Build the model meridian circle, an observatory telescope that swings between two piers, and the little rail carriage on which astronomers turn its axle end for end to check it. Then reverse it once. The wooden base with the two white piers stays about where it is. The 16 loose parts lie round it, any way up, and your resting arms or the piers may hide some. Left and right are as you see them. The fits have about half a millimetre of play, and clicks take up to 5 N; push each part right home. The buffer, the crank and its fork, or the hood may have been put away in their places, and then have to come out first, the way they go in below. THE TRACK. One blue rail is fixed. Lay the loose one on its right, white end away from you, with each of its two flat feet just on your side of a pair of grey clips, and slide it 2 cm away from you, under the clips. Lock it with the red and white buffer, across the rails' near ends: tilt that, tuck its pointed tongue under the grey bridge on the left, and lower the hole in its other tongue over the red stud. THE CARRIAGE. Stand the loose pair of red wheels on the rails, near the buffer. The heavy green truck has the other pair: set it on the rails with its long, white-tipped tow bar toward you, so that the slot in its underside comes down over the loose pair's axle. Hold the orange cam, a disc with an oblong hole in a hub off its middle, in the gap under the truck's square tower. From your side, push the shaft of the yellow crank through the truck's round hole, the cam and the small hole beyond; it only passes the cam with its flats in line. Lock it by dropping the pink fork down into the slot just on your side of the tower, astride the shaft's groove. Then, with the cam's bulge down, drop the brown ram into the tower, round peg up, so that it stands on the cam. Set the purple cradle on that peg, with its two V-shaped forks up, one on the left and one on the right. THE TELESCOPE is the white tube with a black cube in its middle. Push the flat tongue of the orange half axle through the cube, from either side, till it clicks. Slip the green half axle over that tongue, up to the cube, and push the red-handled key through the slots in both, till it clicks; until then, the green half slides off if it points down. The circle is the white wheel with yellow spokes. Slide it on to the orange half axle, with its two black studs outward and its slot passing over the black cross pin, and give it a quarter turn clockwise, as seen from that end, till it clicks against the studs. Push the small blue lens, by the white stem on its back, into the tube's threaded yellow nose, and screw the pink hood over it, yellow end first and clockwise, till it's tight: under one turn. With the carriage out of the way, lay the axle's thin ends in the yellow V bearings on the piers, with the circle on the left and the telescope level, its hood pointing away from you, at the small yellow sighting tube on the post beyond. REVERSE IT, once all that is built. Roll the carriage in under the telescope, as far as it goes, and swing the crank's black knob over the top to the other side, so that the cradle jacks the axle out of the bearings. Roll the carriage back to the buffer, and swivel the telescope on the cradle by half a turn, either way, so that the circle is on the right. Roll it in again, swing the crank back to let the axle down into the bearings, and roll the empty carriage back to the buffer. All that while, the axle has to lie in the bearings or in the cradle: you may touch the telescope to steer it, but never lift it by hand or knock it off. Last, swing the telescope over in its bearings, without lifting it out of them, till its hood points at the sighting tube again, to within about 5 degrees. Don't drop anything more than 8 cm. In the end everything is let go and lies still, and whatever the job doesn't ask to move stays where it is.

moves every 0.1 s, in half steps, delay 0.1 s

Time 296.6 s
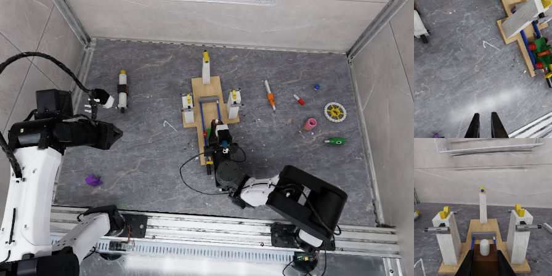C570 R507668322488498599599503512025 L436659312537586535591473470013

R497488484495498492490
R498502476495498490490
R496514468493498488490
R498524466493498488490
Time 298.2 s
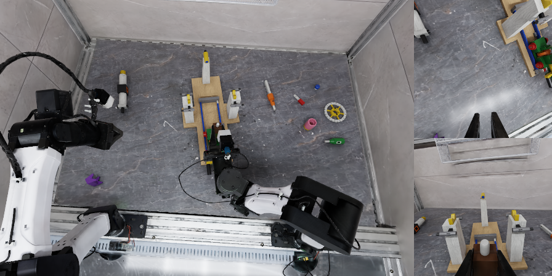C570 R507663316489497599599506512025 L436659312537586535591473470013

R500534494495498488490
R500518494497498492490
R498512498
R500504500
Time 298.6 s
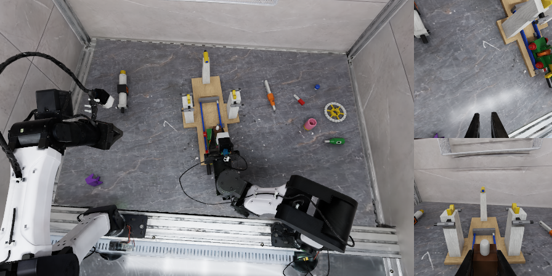C570 R507667316488499599599502512025 L436659312537586535591473470013

hold
hold
hold
R498504500
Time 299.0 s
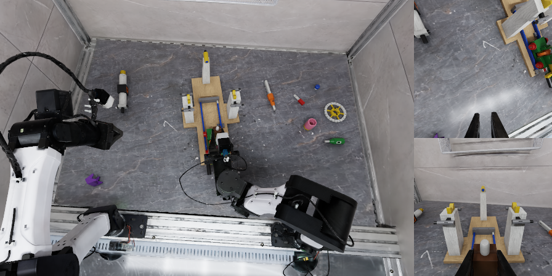C570 R507667316488499599599501512025 L436659312537586535591473470013

R498508498
R498506498
hold
R498496498
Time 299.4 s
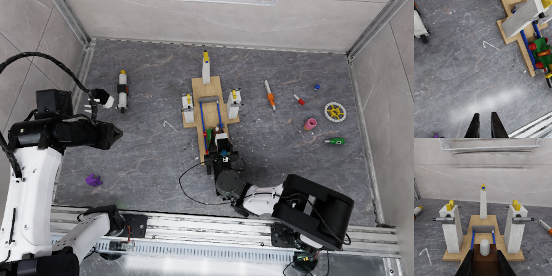C570 R507669316488500599599499512025 L436659312537586535591473470013

R498496498
R498496498
hold
hold
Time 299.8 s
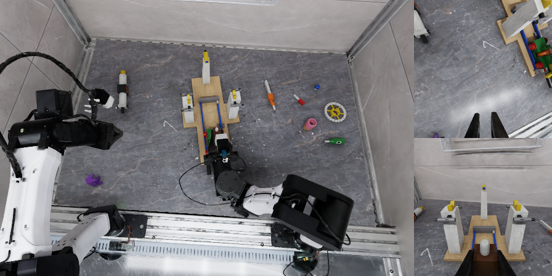C570 R506668315487500599599500513025 L436659312537586535591473470013

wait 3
R502502500498500500490
R502504500
R502508500
R502510500
R502516500
R502520500
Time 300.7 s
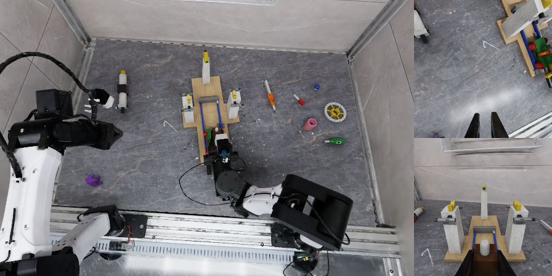C570 R506669315487500599599500513025 L436659312537586535591473470013

R502516500
R502510500
hold
hold
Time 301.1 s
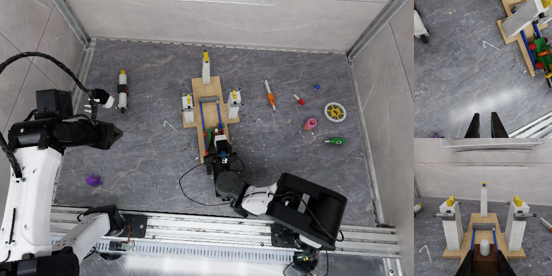C570 R506671315487500599599499513025 L436659312537586535591473470013

hold
hold
R502506500
R502510500
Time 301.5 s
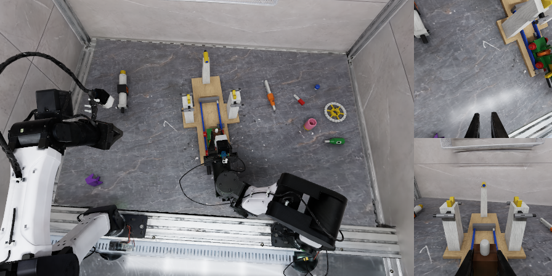C570 R506671315487500599599500513025 L436659312537586535591473470013

R500516500
R500520500
R500516500
R502508500
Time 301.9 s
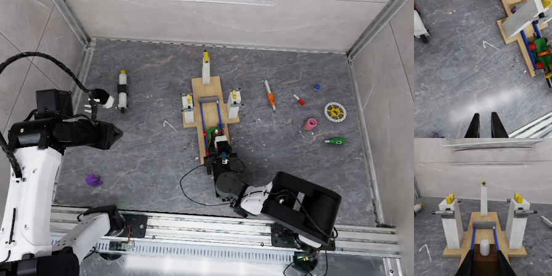C570 R506673315487500599599500513025 L436659312537586535591473470013

hold
hold
hold
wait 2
R500502500500500500523
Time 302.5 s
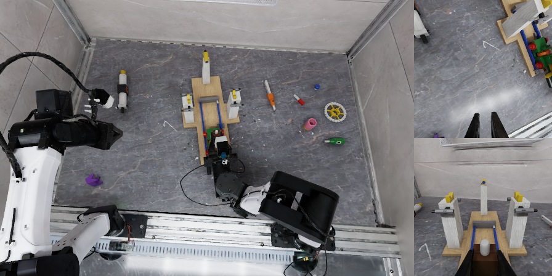C570 R507673315487500599599501513025 L436659312537586535591473470013

R500502500500500500523
R500502502500500500517
hold
hold
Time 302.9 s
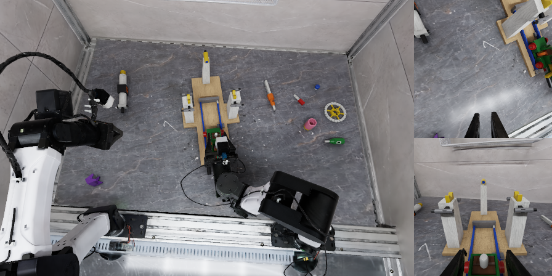C570 R507674315487500599599501513047 L436659312537586535591473470013

hold
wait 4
R501498490 L496504496496504504536
R503498482 L491510493495508508536
R506498470 L485516487489512513519
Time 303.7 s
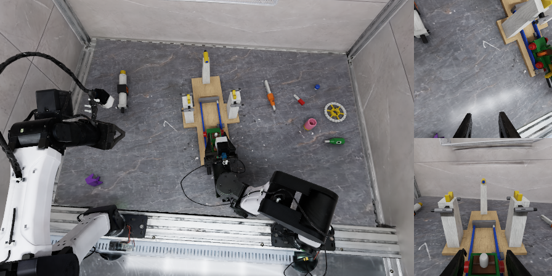C570 R507674315487500599599501513047 L436659311537586534591473470039

R509498459498500500500 L481520483487516519500
R522488464492502505500 L477522480484518523500
R534474474487502509500 L474522476484522525500
R551466488481502511500 L472522474482522527500
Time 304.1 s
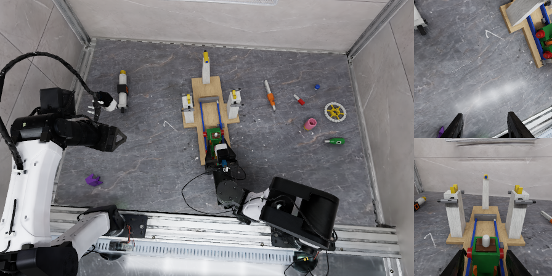C570 R507675309485503599599500515047 L434663309533591526591477466048

R558476494472500508500 L470524472482524527500
R562496500466498502500 L470524470480524527500
R564510504460496497500 L470526470480524527500
R564522504457494493500 L470526468480524527500
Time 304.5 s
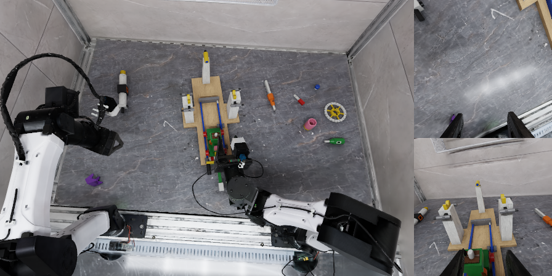C570 R516665309486509599598513513047 L431667306525596516590483459048

R564530502455492491500 L470526468480524527500
R564532504453492491500 L468526466478524528500
R562526504453492493500 L467530464476524528500
R558518500456492495500 L467530462474522528500
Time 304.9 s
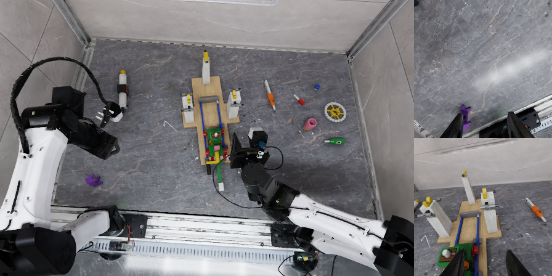C570 R527665312486526595598516510047 L427670303515599507587490451048

R556514494458490497500 L469532460474524528500
R557514486458490499500 L469532456472524526500
R559512480456492499500 L467532454472524526500
R556506472458492503500 L465528456472524526500
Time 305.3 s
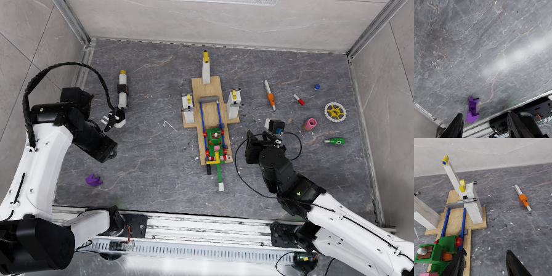C570 R539666313486544589598518507047 L424674301504600498583496444048

R554502466458492505500 L467528456470524526500
R553500458461492509500 L467526456470524526500
R551498454461492511500 L465526454470524528500
R549492454461490511500 L465526454470524528500
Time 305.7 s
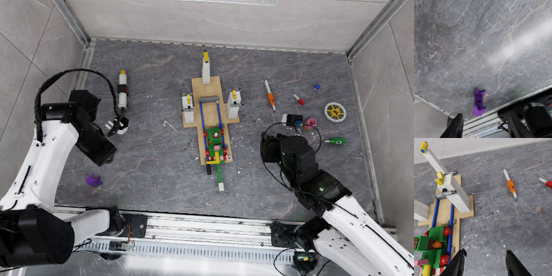C570 R549665311485559580597523501047 L420678298493599490577499436048

R547488455461488513500 L465524454470524528500
R545486457463486513500 L463524454470524528500
R541486455463484515500 L463522456470524528500
R537486455463484515500 L463520458470524528500
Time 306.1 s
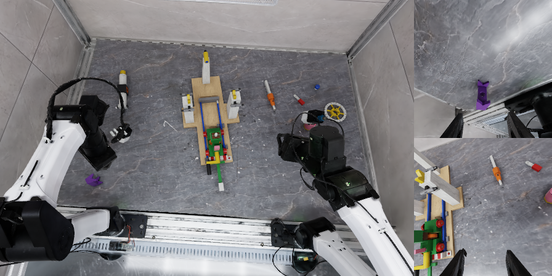C570 R561663308483570569595529494047 L417682293480596482570501429048

R533486458463482517500 L463520462472524528500
R513490463473482514500 L470514468477518522500
R509490463477482512500 L472510472481514519500
R508490465479482512500 L476506476483512517500
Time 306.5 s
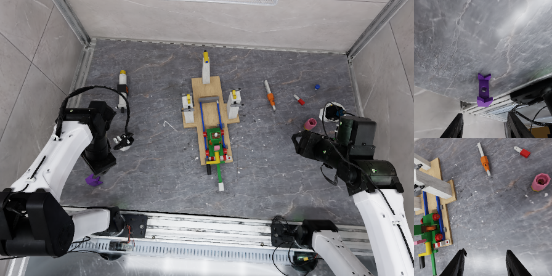C570 R569661306478579558593534489047 L414685290470592476564501423048

R516484471479486512500 L478506475481512517500
R514484475483488511500 L480506473481512515500
R504486474485486509500 L480506475483512513500
R500488474487486509500 L480504475483510513500
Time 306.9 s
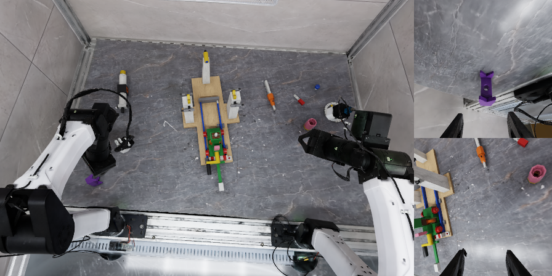C570 R574660305474583550592537487047 L412686289465590475561502421048

R498488476489488509500 L482502477485510511500
R500486478489490509500 L484500477485508511500
R500486478491490509500 L486500477485508509500
R501484480491490509500 L488500477487506509500
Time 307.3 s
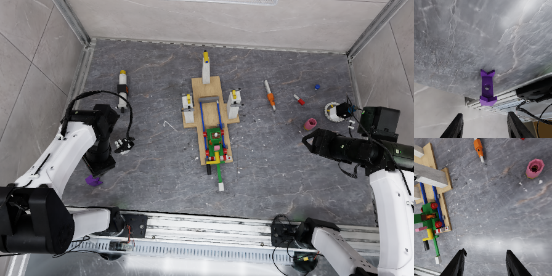C570 R576660304472585545591538486047 L411687289463589475560503420048

R494486478493490509500 L488500477486506507500
R489488481495492508500 L488500477486506507500
R485490481497492508500 L491498481486504507500
R487490483498492506500 L493496484490502505500
